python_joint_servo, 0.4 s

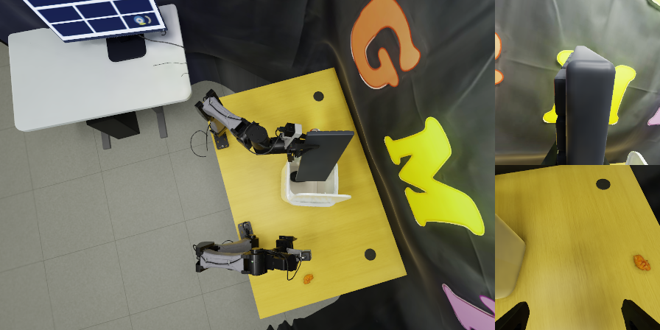R joints -14 43 68 -70 -1 -2, 194 -351 256, 69 -14 -71, -20 -98 0, 83. L joints -58 88 108 -4 -43 -5, 313 17 549, 94 -25 21, -30 -92 26, 20. Camera 59 -96 1330, 3 13 -99, 96 -27 0
right.servo_j([-0.247, 0.746, 1.195, -1.220, -0.021, -0.038])
right.gripper.move(0.083)
left.servo_j([-1.018, 1.531, 1.886, -0.064, -0.746, -0.086])
left.gripper.move(0.020)

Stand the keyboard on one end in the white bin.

left.servo_j([-1.014, 1.553, 1.666, 0.069, -0.785, -0.155])
left.gripper.move(0.000)
